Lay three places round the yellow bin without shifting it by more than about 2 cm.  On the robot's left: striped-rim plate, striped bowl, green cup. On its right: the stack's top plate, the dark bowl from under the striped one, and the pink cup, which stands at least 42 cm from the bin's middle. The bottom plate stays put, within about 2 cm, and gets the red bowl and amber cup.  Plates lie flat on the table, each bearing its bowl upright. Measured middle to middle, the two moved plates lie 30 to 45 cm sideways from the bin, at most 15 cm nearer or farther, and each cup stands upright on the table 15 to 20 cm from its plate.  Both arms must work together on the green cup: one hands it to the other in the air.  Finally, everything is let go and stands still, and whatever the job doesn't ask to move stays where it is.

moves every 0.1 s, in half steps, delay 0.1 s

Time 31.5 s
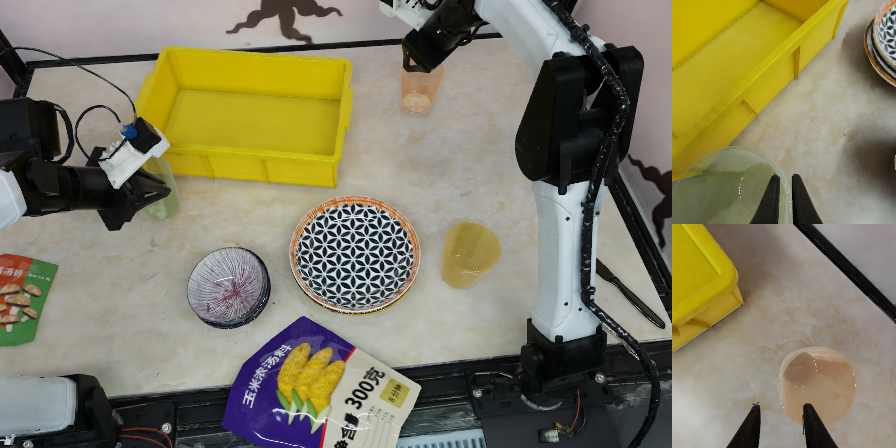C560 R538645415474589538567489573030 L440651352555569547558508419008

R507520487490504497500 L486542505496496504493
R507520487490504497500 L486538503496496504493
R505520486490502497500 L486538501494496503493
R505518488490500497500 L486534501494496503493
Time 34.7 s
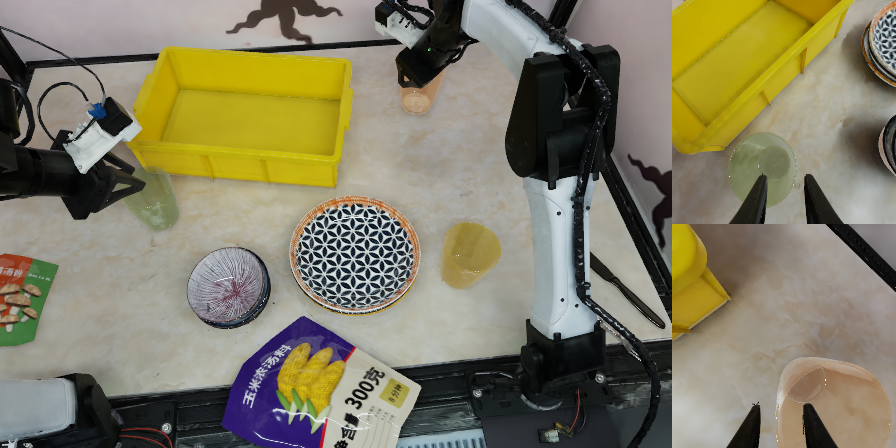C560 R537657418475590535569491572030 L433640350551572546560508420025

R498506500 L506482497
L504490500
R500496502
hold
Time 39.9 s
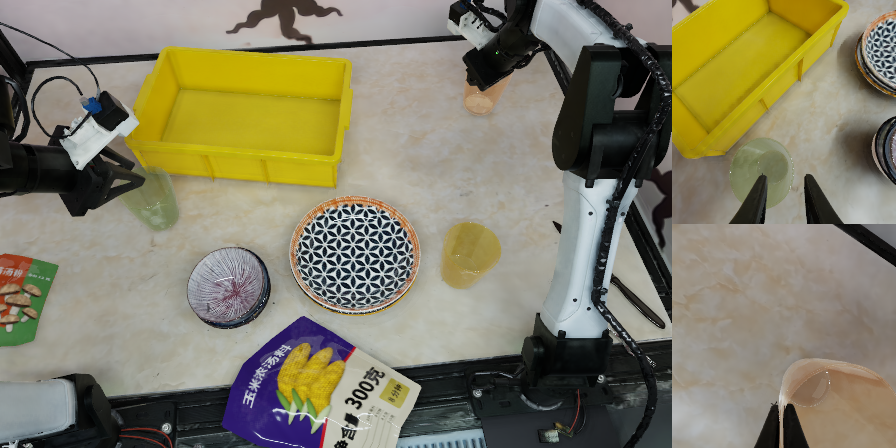C560 R568658419482590539581491558005 L434637350553571547560508420025

R500498494
R500498494
R500498494
R500498494
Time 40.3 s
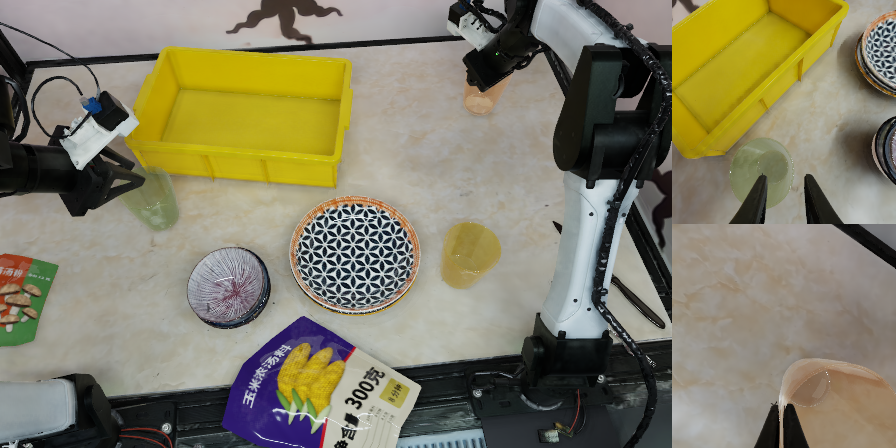C560 R568658418482590539580490559005 L434637350553571547560508420025

R500498496
R500498496
R500498496
R500498496
R500498496
R500500496
R500500496
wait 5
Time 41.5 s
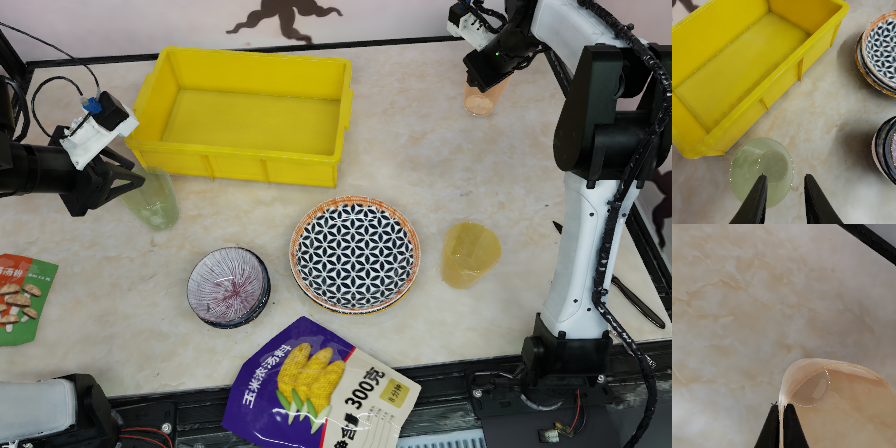C560 R568658418482590539580491559005 L434637350553571547560508420025

hold
R500500500500500500521
R500500500500500500521
R500498502500500500516
R499494510
R499492514506500500500
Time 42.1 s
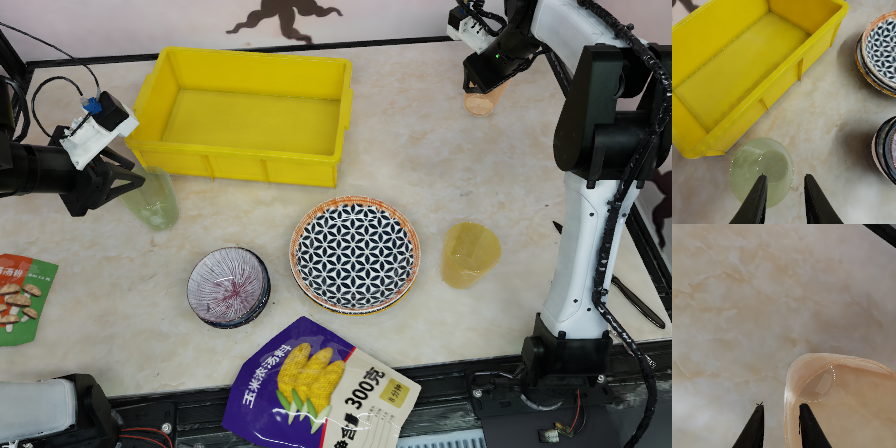C560 R568659416482592536580493559025 L434637349553571547560508420025

R501492514506500500500
R501474512506500500500
R501456510506500500500
R500426504
R500406494
R480422448488498505500
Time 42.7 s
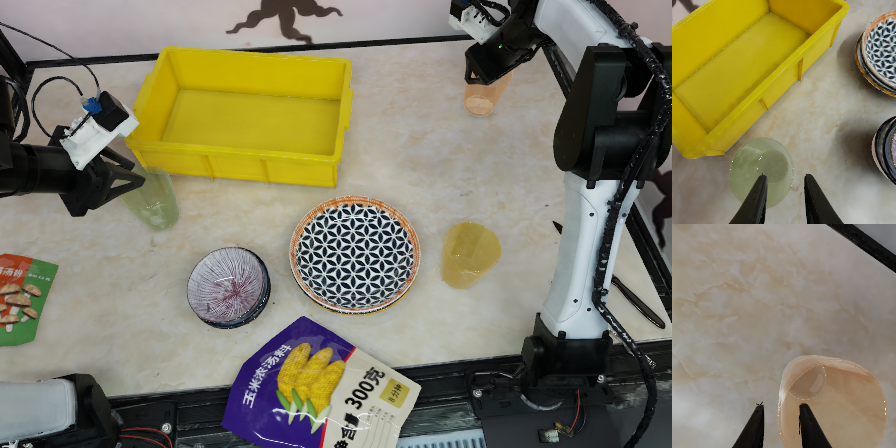C560 R568653418482591538580491559025 L434637349553571547560508420025

R460444404473496512500
R437482358456494518500
R417508335448492524500
R406528322442490527500
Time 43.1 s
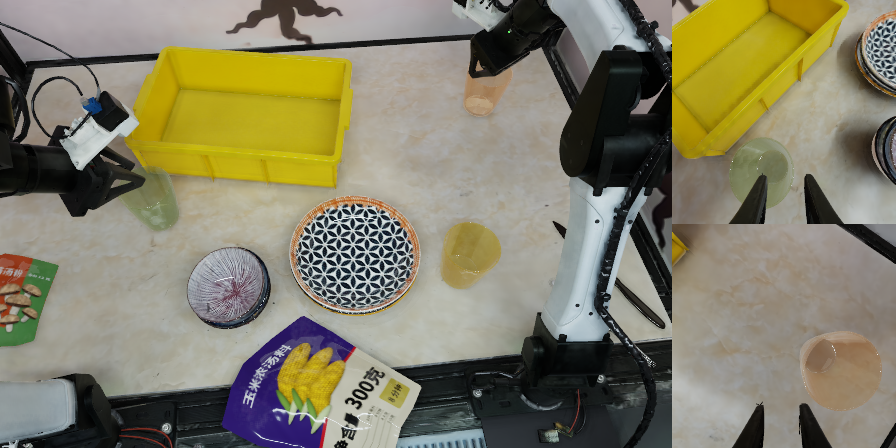C560 R564644406478593530579499561025 L434637349553571547560508420025

R404534324440490527500
R408530328442492527500
R410524328441494529500
R411520332444494527500
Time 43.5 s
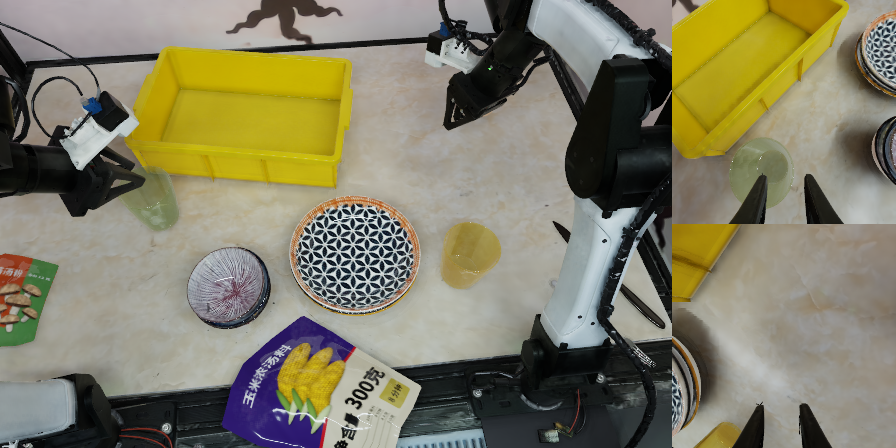C560 R551650381467594501574525562025 L434637349553571547560508420025

R415516338446496528500
R427512364452496524500
R437508382456498522500
R449504408464500519500
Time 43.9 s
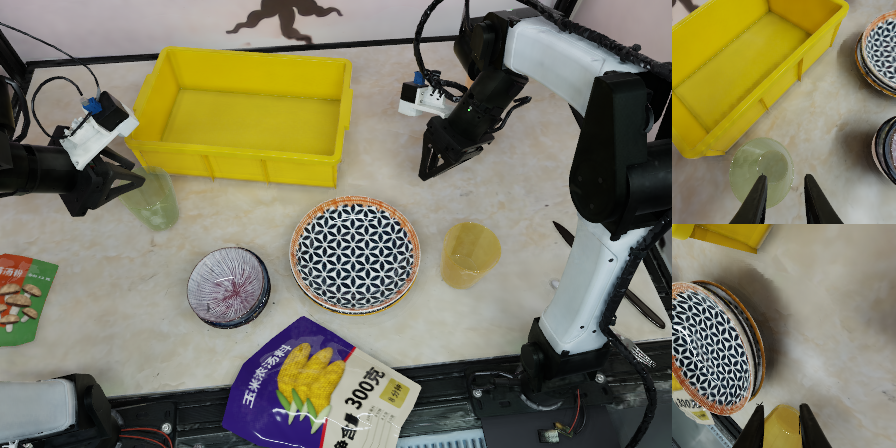C560 R539654359458588479568546557025 L434637349553571547560508420025

R459502418467502515500
R471496441475502512500
R481494462481502508500
R488492473486502505500
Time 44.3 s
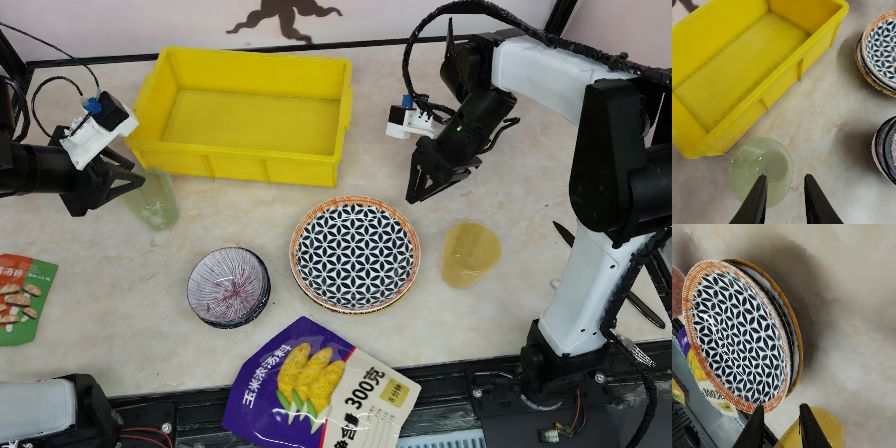C560 R534655350453583470565556552025 L434637349553571547560508420025

R490494475488502505500
R492494475488502503500
R492494475488500503500
R494496477490500503500
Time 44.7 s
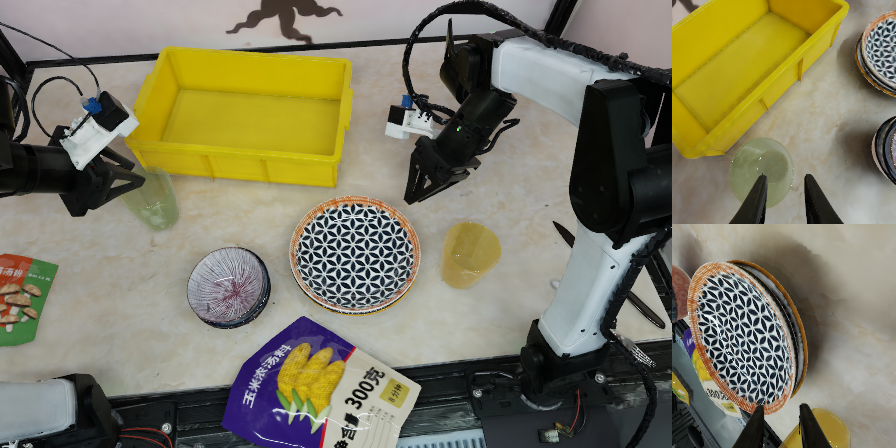C560 R534655349452582469564557551025 L434637349553571547560508420025

R497498484492500501500
R499498490
R500498496
hold
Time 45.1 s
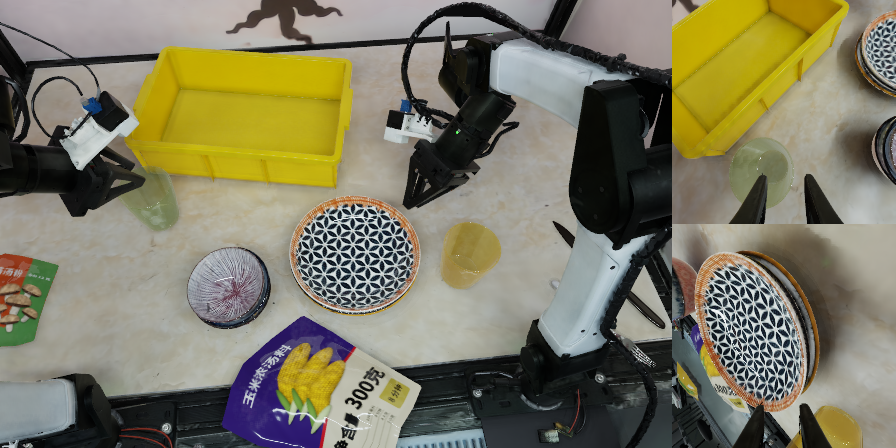C560 R533654347451580466564560548025 L434637349553571547560508420025

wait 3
R501508510498500500500
R501514518496500500500
R497528516
R493544513
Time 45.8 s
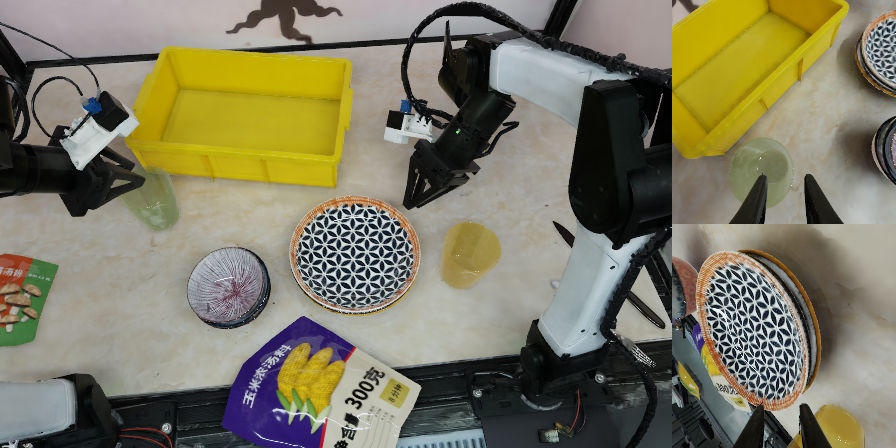C560 R533654347451580465564560548025 L434637349553571547560508420025

R493550507
R492550503
R492546503
R492542505
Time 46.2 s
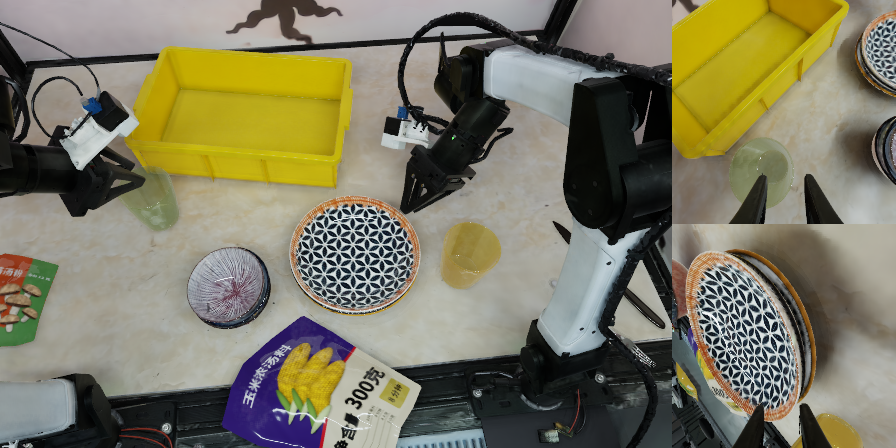C560 R532658347451580465564560548025 L434637349553571547560508420025

R494538505
R494536505
R494532505
R496530506
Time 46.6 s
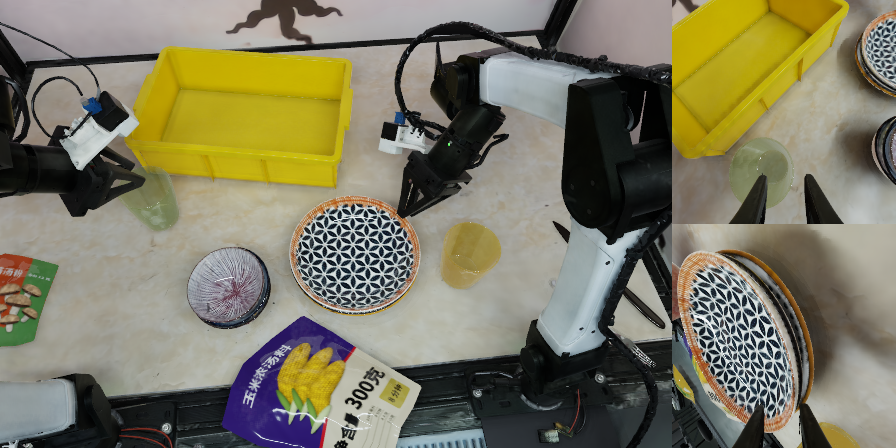C560 R531660347451580465564560548025 L434637349553571547560508420025

R498528504
R498526504
R498524504
R498524504
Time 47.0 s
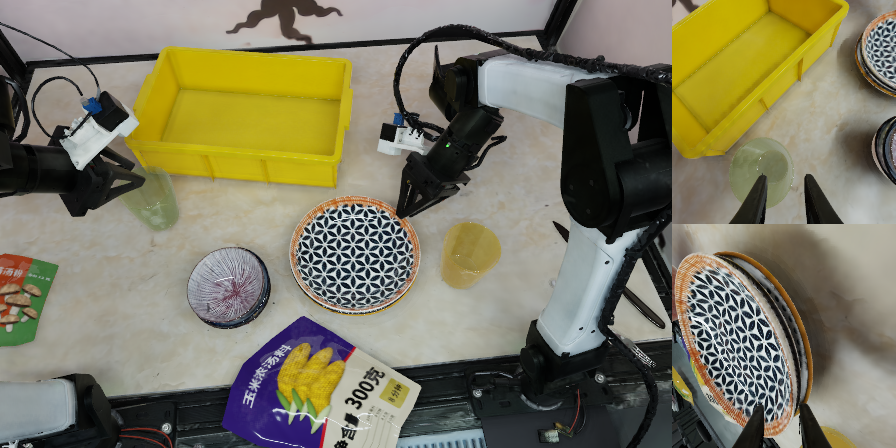C560 R531661347451580466564560548025 L434637349553571547560508420025

R498524502
R500520502
R500510502
hold
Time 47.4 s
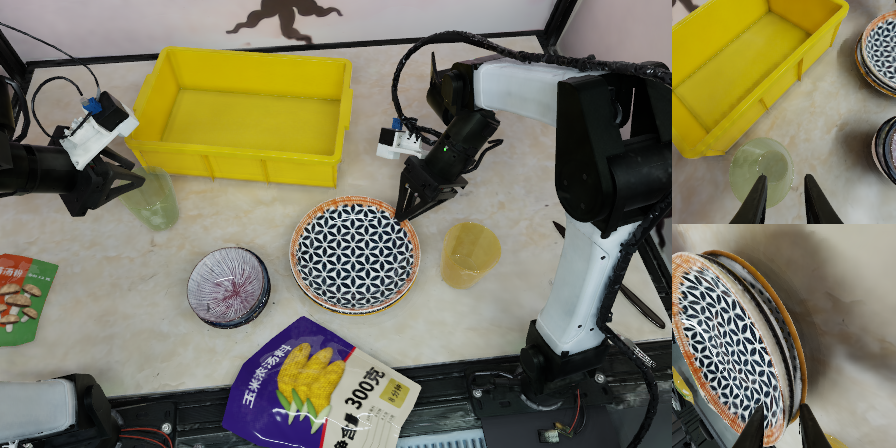C560 R531664347451579464564561547025 L434637349553571547560508420025

hold
hold
hold
R498502500498500502485
R498504498498500500485
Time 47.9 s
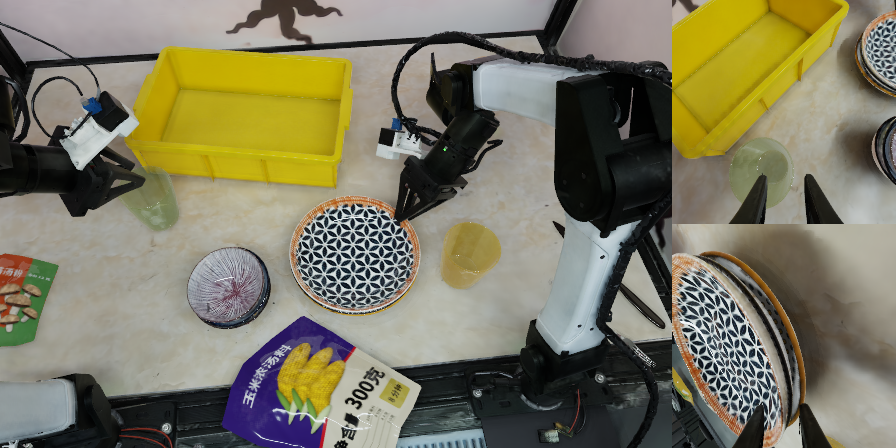C560 R531664347451579464564561547022 L434637349553571547560508420025

R496506498498500500491
R496506498
R494508496
R495510494
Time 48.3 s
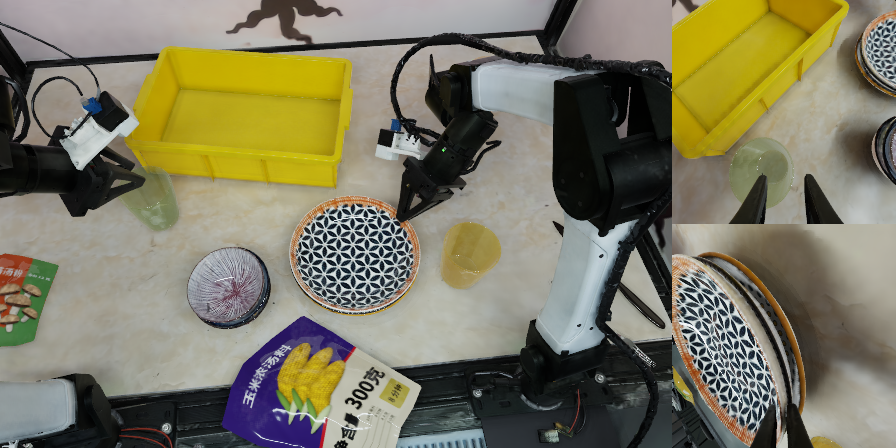C560 R530665347451579464564561547009 L434637349553571547560508420025

R495508494
R497506494
R500500500
hold
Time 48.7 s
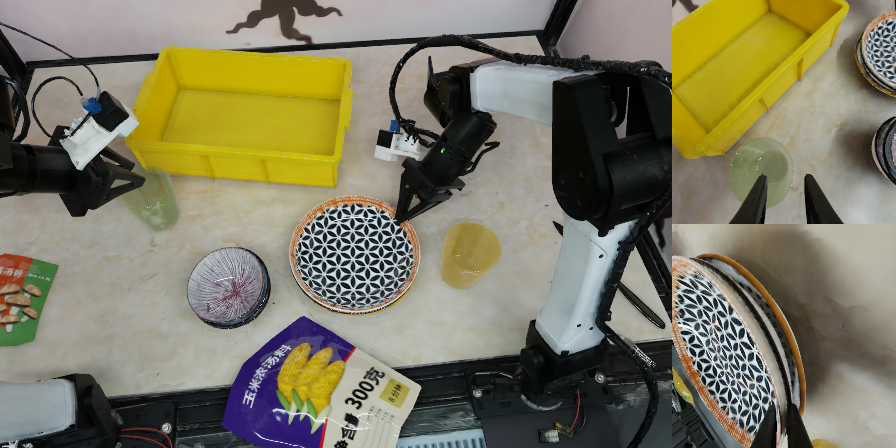C560 R530665347451579464564561546009 L434637349553571547560508420025

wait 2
R500500498500500500492
R500500496500498500492
R499498494
R500498496
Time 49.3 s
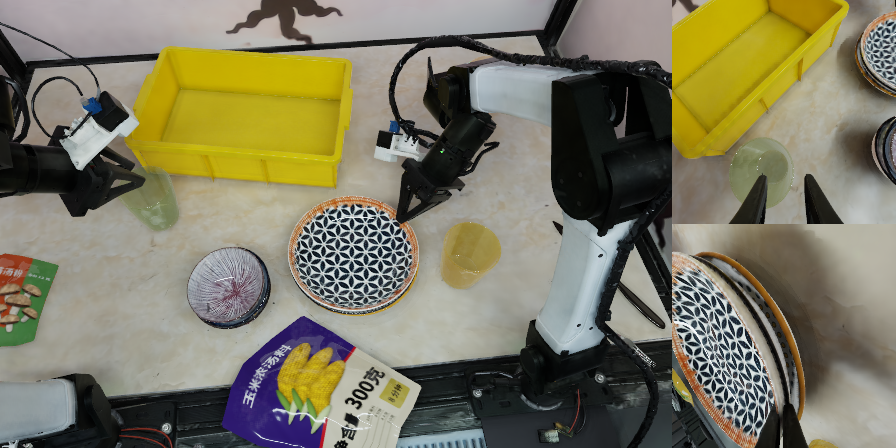C560 R530665347451579464564561547004 L434637349553571547560508420025

R500486496
R500474496
R500464496
R500456496
R500458494
R499460494
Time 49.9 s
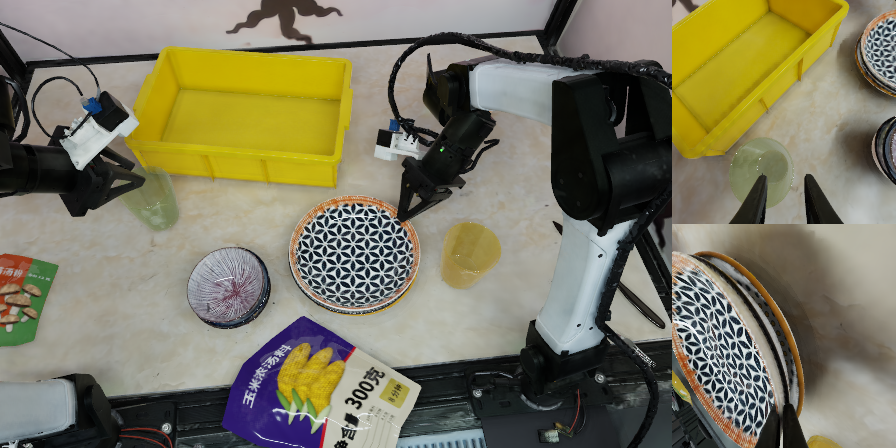C560 R531665348453580464565560547004 L434637349553571547560508420025

R497462492
R495464492500502506497
R495464494500502506496
R495464494500502506496
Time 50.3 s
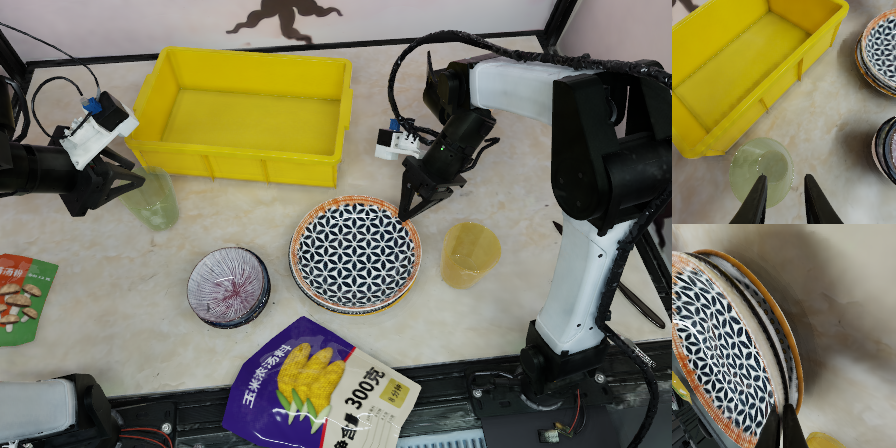C560 R531664347454581463565559547004 L434637349553571547560508420025

R495464494499502508497
R494468496501502508496
R494476498501502506496
R492486499500502506496
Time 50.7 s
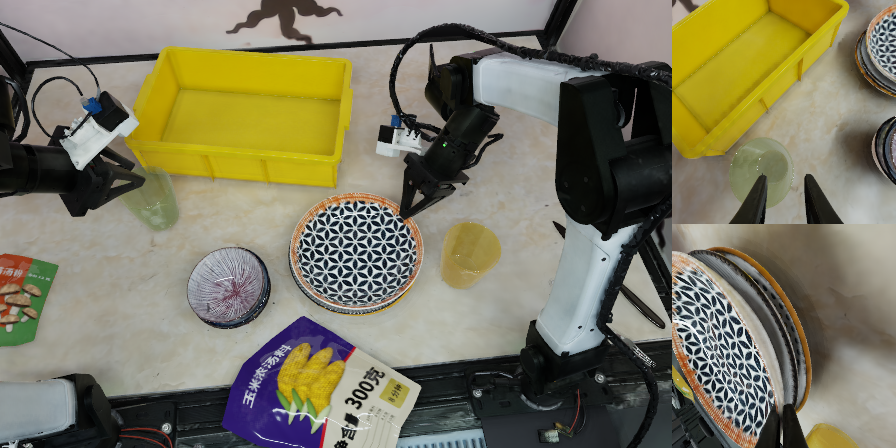C560 R531661347453581464565559548004 L434637349553571547560508420025

R492496501498502506497
R494500501
R496502502
R498504502
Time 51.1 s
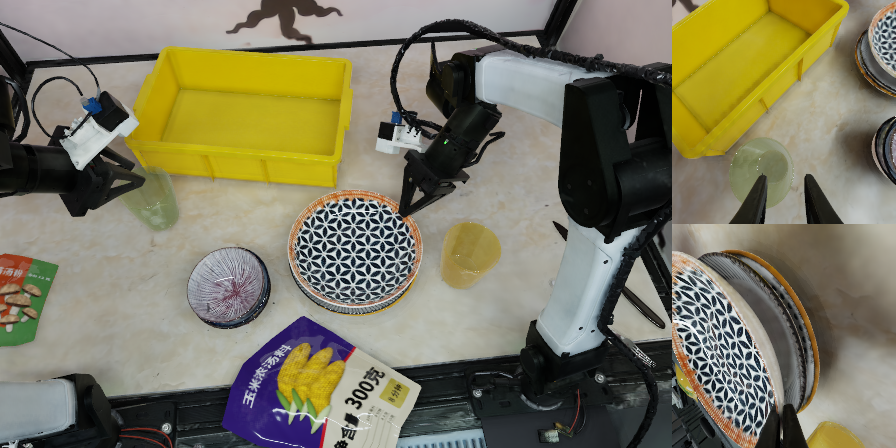C560 R530660346452580464564560547004 L434637349553571547560508420025

R498504502
R500506500
R500506502
R500506502
R500506500
R500506502
R500506502
R500504502
R500504502
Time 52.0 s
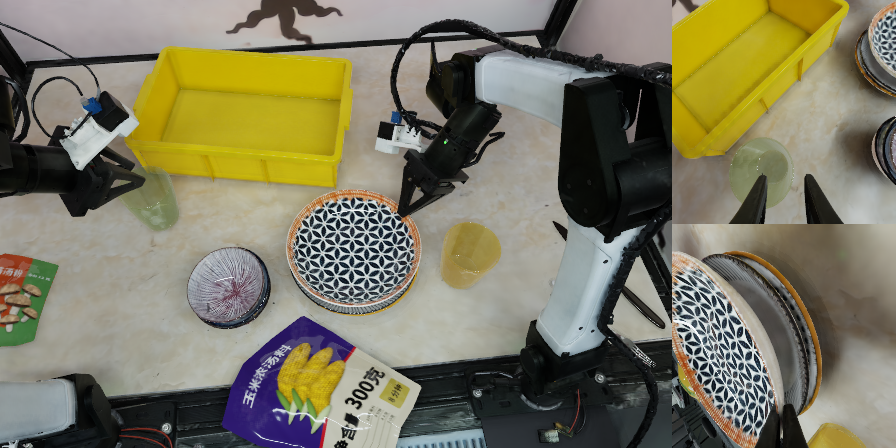C560 R530660346451579463564561547004 L434637349553571547560508420025

hold
hold
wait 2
R502482500 L513500491502506504500
R504462500 L526500482503510508500
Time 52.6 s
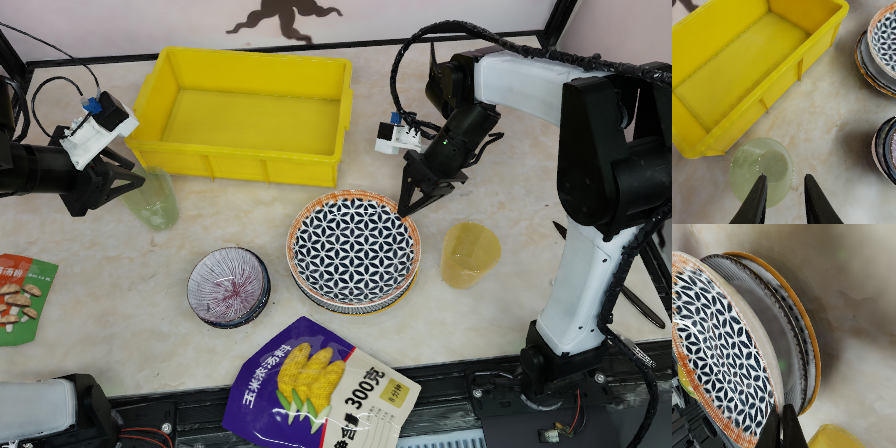C560 R530660347451579463564561547004 L434637349553571547560508420025

R534434505500520500496 L555502460506522519500
R566412503500536500497 L581496442512532529500
R611404513498562498496 L604492426517540538500
R635400523500578498497 L611494419519542540500
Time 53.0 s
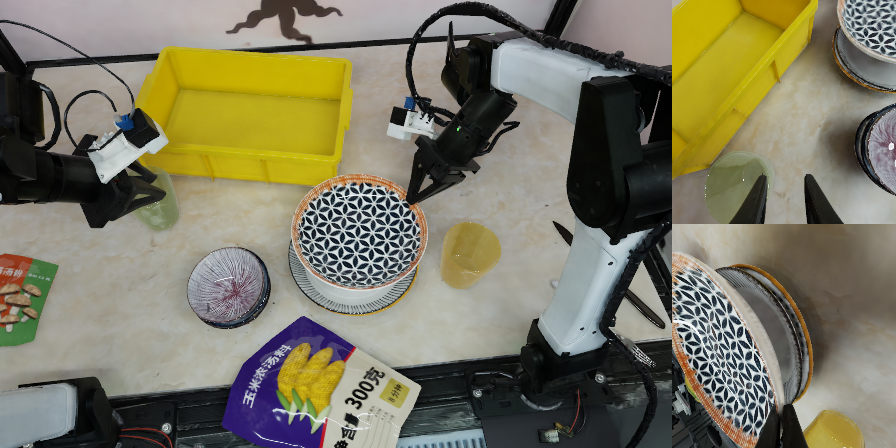C560 R536653350447579470568561541004 L445638343553574541547514413025

R637434547498586500497 L609500417519538540500
R627470569496584500497 L605504420519532538500
R599526590496580500497 L600512426523524532500
R577566609500576500497 L600518432528518524500
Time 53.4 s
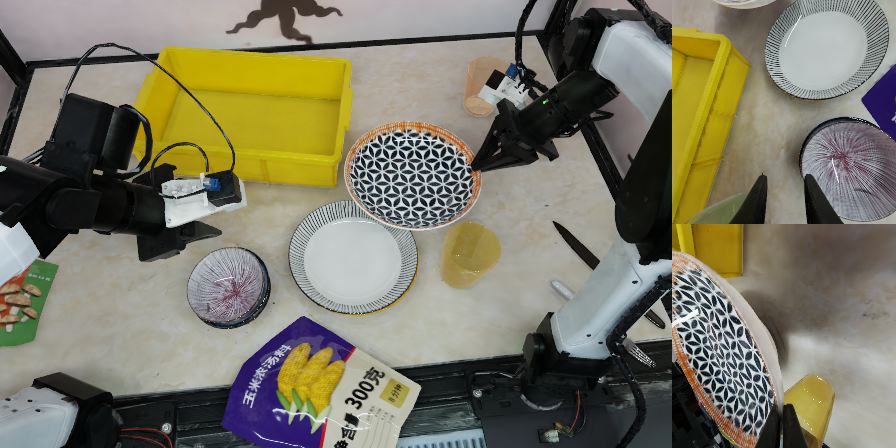C560 R559644358440580496580560506004 L467638327550580533514529406025

R553596613502570500497 L599534444535514517500
R541608608504564502497 L602538458542514507500
R532592593508552501497 L601544470544512500500
R529570583514540499497 L602544480545512494500
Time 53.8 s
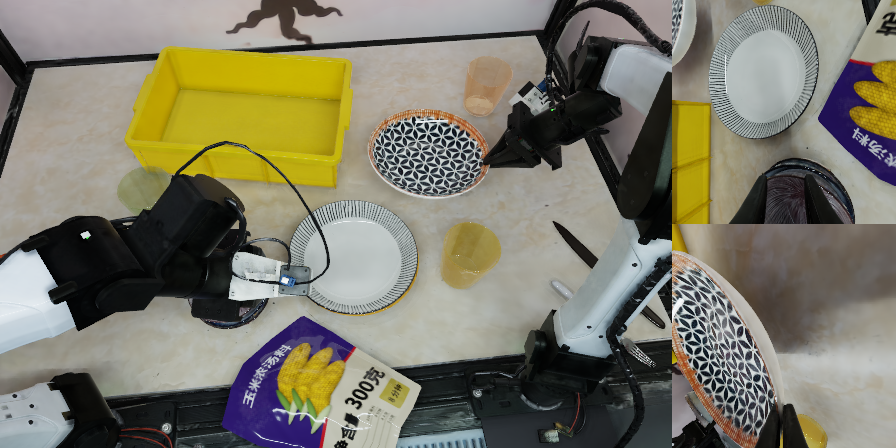C560 R567658370442580511577559476004 L484647311546583531489541409025

R523544566518528497497 L593536492541508489500
R518532550518516496497 L587522497537506485500
R513522537516510495497 L572502508532502483500
R510520529514506495496 L559490511526500482500
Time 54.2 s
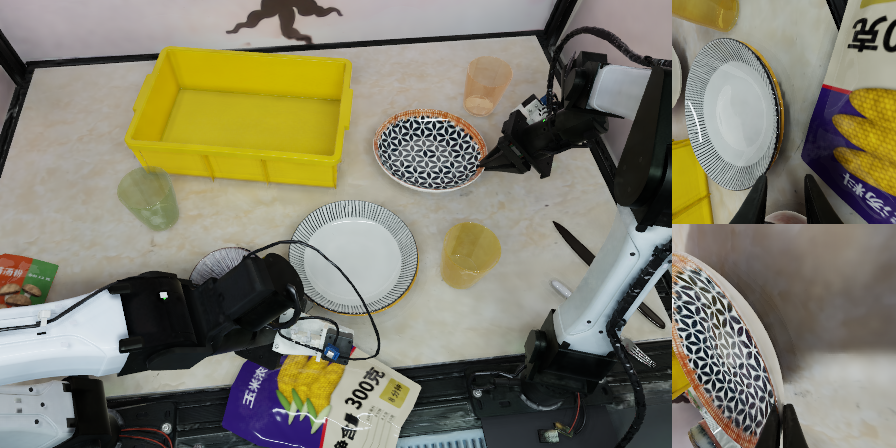C560 R569667376443580518573559467004 L495659304547580537476552418025

R510516525512504495497 L541480515519496484500
R508514523512504495497 L527478514513496485500
R508512521512502495497 L517480513509496487500
R508510519510502495497 L513484511507496491500
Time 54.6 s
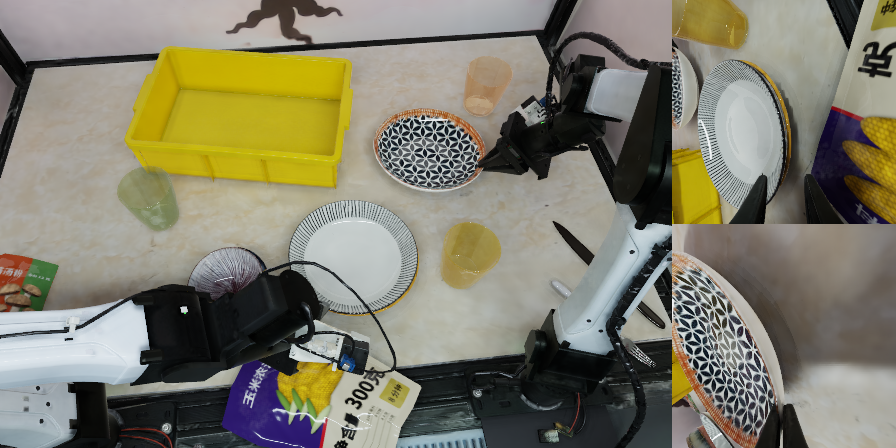C560 R569668377443580520573560467004 L500659305551575541477558422025

R509510517510502495496 L511484509507496493500
R509508517510502495496 L511484509507496493500
R509508515508502495497 L509486509505496492500
R509508515508502495496 L508488505504498494500
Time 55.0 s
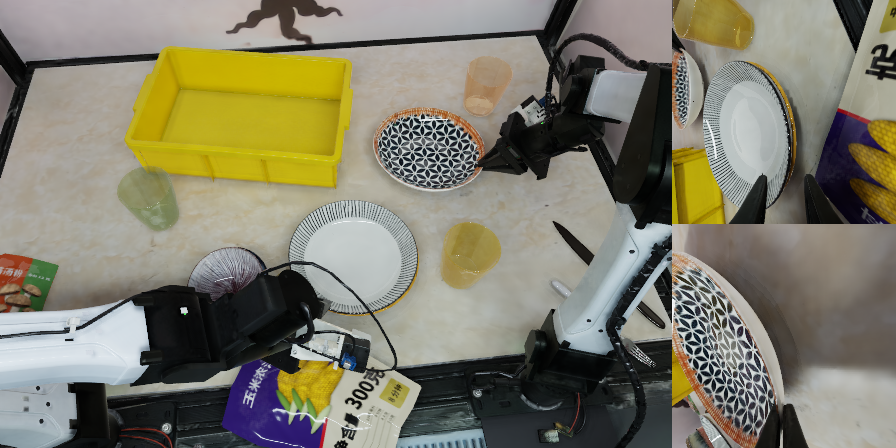C560 R569669378443579521572561468004 L501658306552574543479560423025

R509506513506502495497 L506494502
R509504509504502494496 L502496500
R507504507502502494497
R508502505
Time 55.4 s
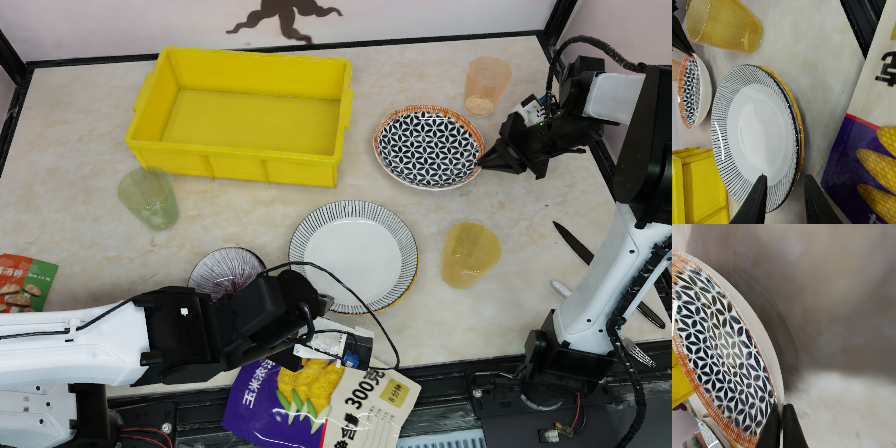C560 R569669379443579524573561469004 L502657306553572545481562424025

R506502500
R504502498
R504502498
R504502498
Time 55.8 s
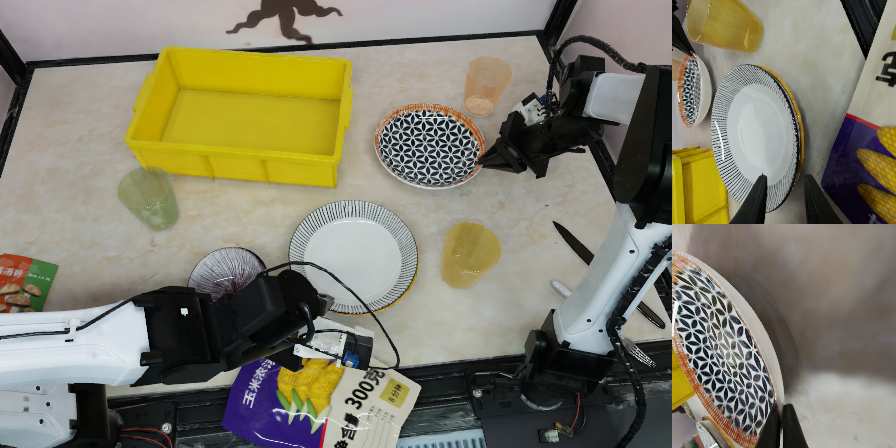C560 R569670380444579525573561470004 L502657306553572545481562424025

R504502496
R504502496
R504502496
R502502496
R502502496
R502502498
R502502496
R502502496
R502502496
R502502496
R502502498
R502502498498500498523 L504510502
R502500498498500500523 L510518505
R515486491498500500517 L515530507498500498500
R523470486 L521538510
R538440483 L521536510
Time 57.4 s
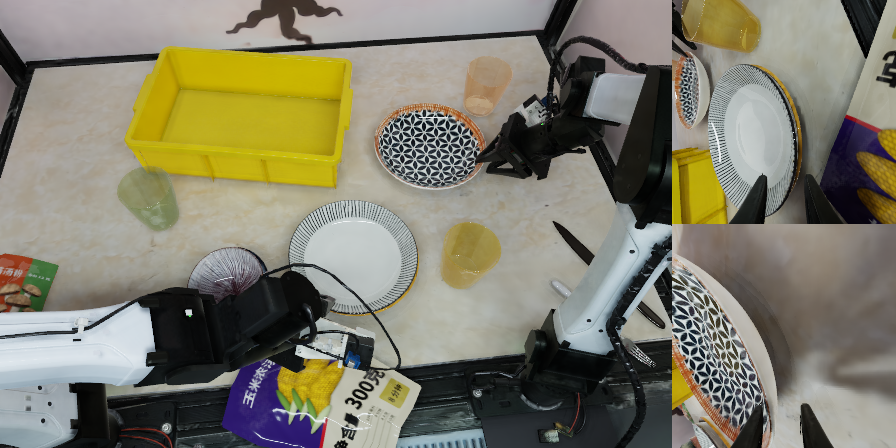C560 R571670378446580524573559467026 L502660306553572545481562424025

R543412486506496500500 L523526510
R533408493508494501500 L523516510499500494500
R517422491508492501500 L521514510499500494500
R501454490502492502500 L515514509
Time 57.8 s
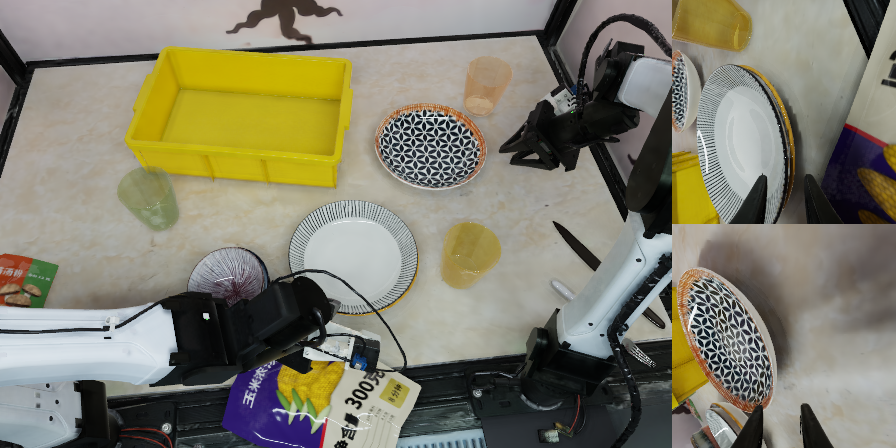C560 R578660377447581526573559466026 L504664307552572545480562424025

R495478492500492504500 L513514507
R496486498502494504500 L511514507
R498488504504494502500 L509514507
R499488508506496502500 L507512507
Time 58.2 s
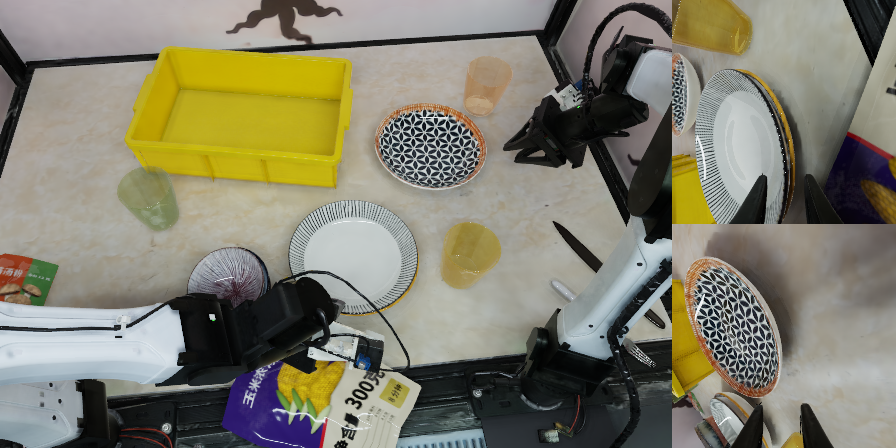C560 R578657375446581523573559466026 L506665307553572545481562424025

R499486510508496503500 L506510504
R499488508506496502500 L506510504
R498492506506496502500 L504512504
R496494504 L502510504
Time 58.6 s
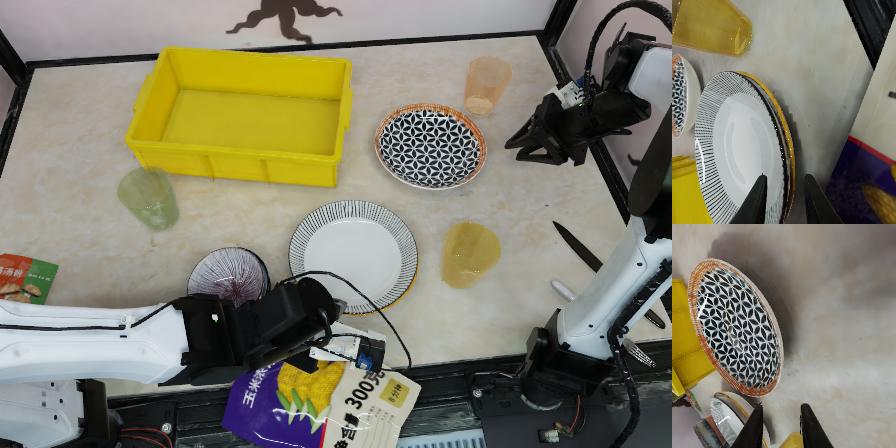C560 R578656375447581524574559468026 L506665308554571545481562424025

R494498501 L502504504
R496500502
hold
hold
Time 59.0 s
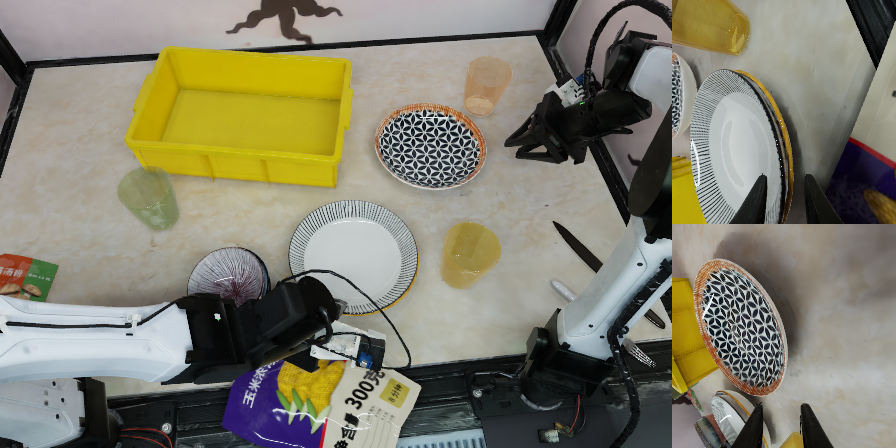C560 R578655376445580525574560469026 L506666308554572544481561423025

hold
hold
L502500502500500500484
L504502502500500500484
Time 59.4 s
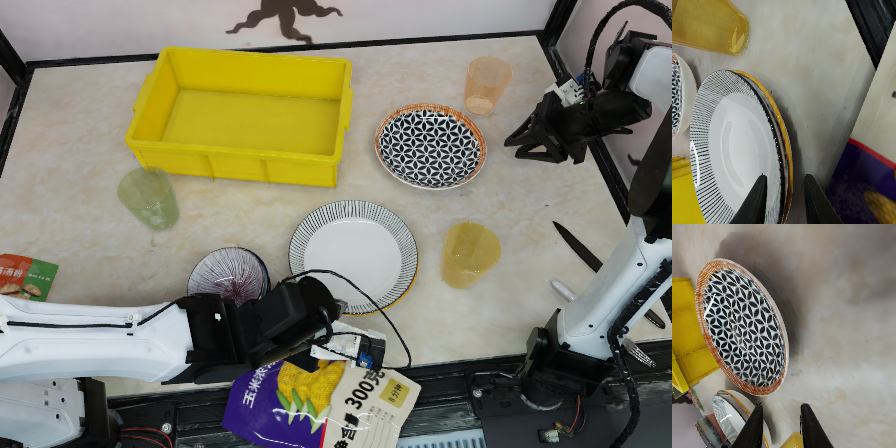C560 R577655376445580525574560469026 L506666308554572544481561423022

L506504504500500500491
L508504505
L508502505
L508502503
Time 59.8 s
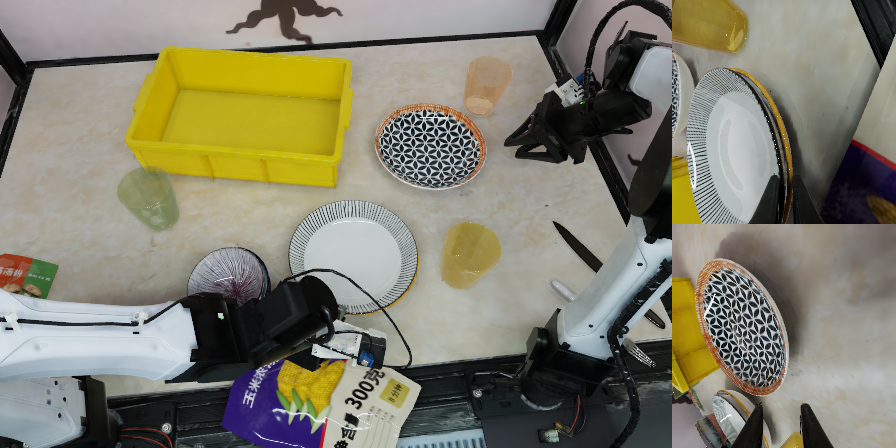C560 R577655376445580525574560469026 L507668309553572544482561423009

L506500500
L506498500
L504498500
L504498498
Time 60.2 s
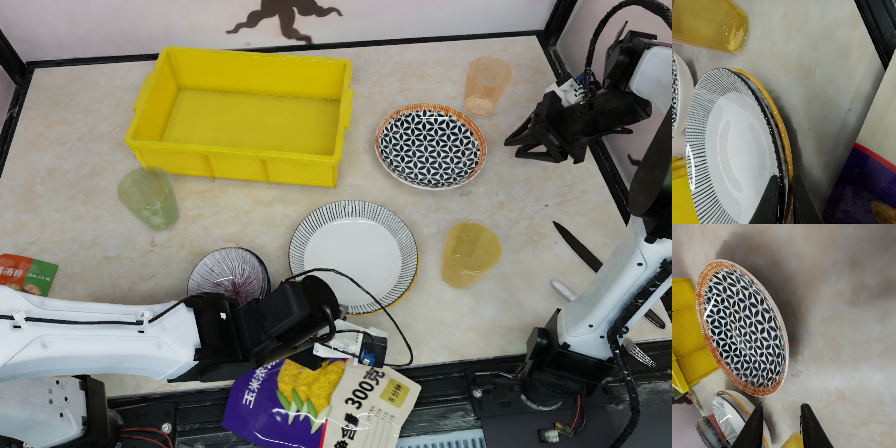C560 R578655376445580525574560470026 L507668309554572544482561423009

L504496498
L504496498
L504496500
L504496500
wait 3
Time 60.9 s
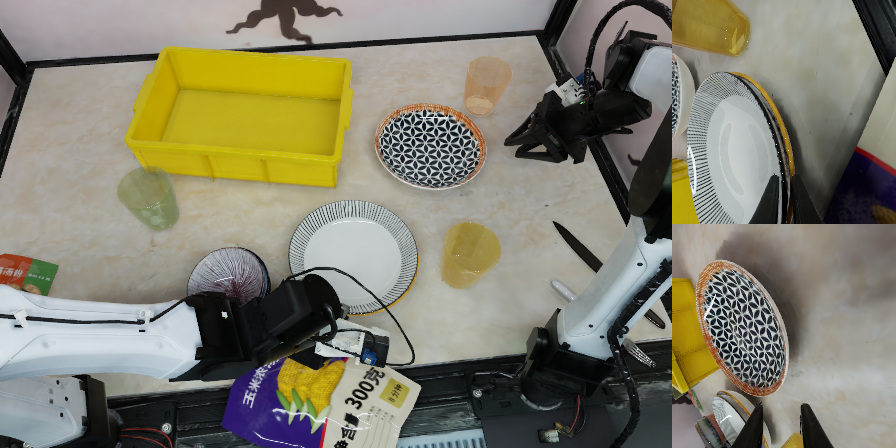C560 R578655376445580525574560470026 L508668309554571544482561423009

hold
hold
hold
hold
hold
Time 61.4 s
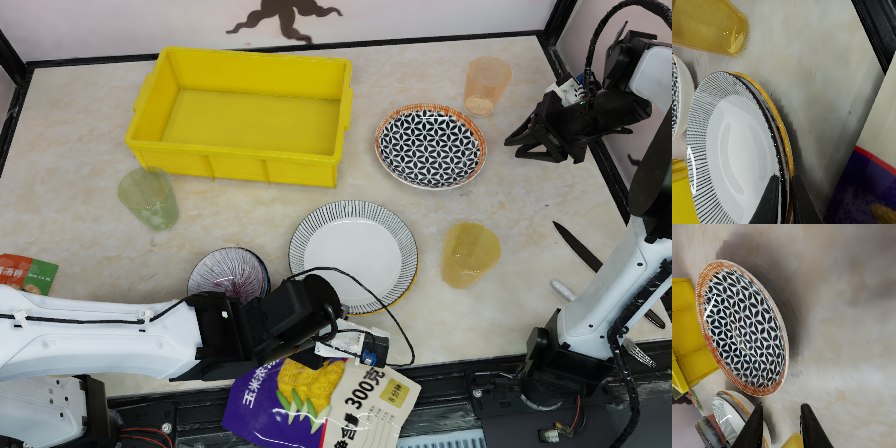C560 R578655376445580525574560470026 L508668309554572544481561423009

L500500500500500500491
L502502502500500498491
hold
hold
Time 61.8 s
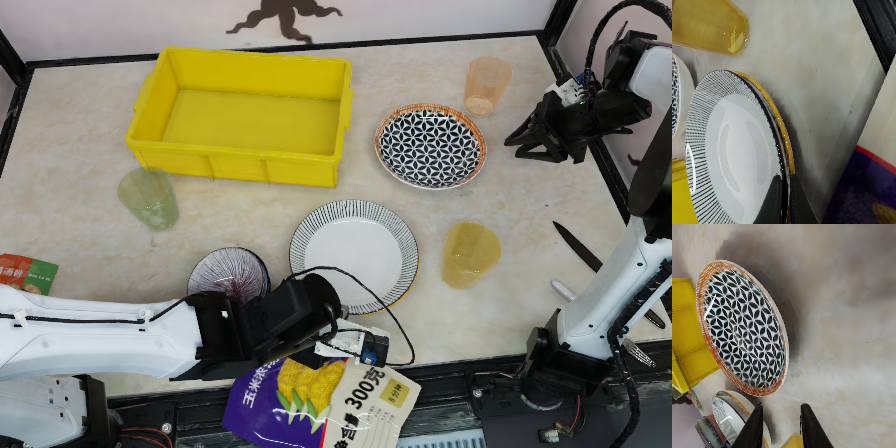C560 R578655376445580525574560470026 L507668309554572544481561423005

L502486500
L500470500
L500458500
L500448500
L502452500
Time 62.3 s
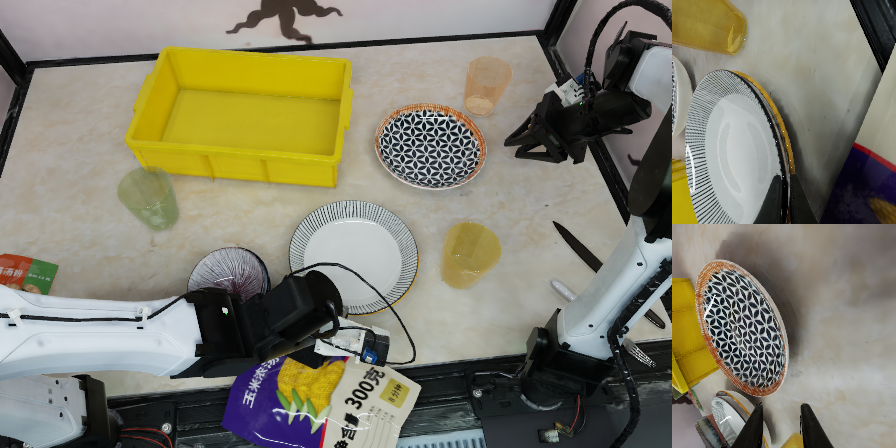C560 R578655376445580525574560469026 L507667309552574542480559422005

L506456504505500492496
L511458507507498491496
L513458507507498489496
L513460507507498489496
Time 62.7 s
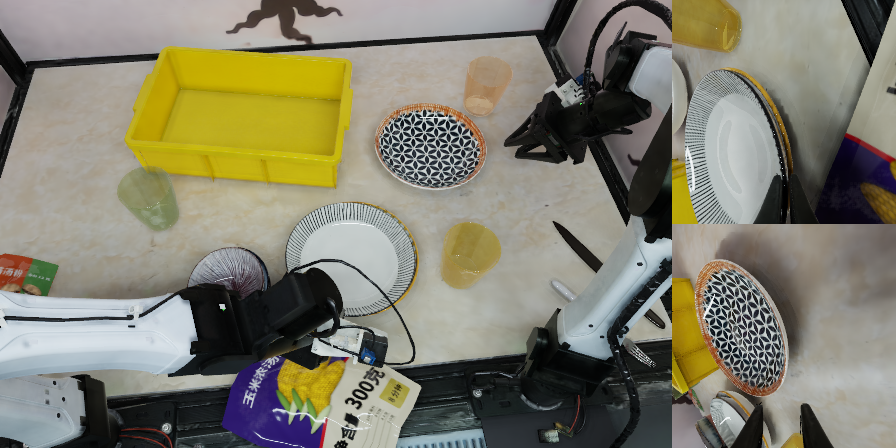C560 R578655376445580525574560469026 L506666308550576541478557421004

L513460507509498489496
L513460509509498489496
L515464511509498487496
L517466513509498487496
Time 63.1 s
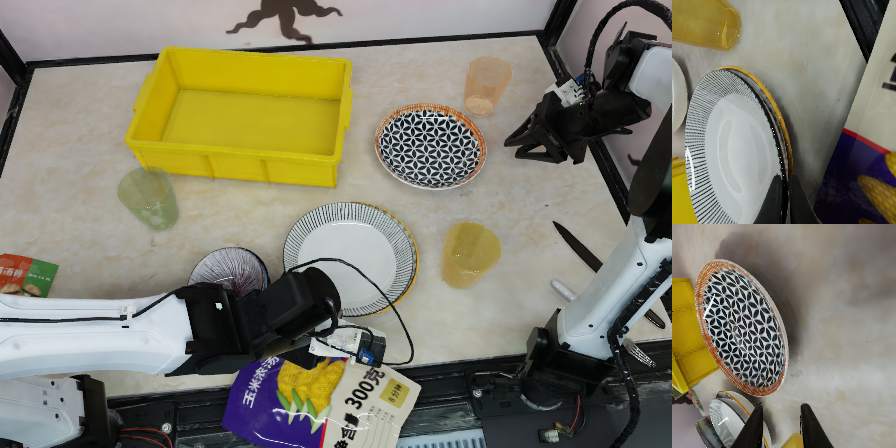C560 R578655376445580525574560469026 L505665308550576541478557421004

L517472513507498489496
L517478511507498491496
L515482511507498493496
L511488507504498494496
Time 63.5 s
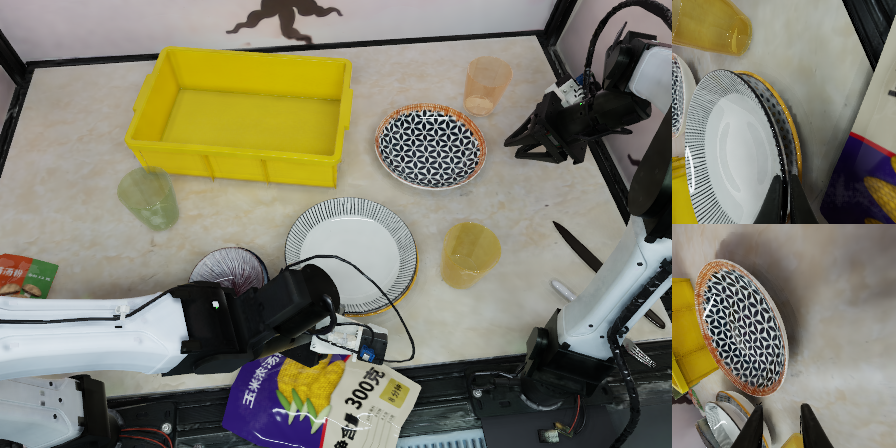C560 R578655376445580525574560469026 L506663308552574542480559422004

L506494504
hold
hold
hold
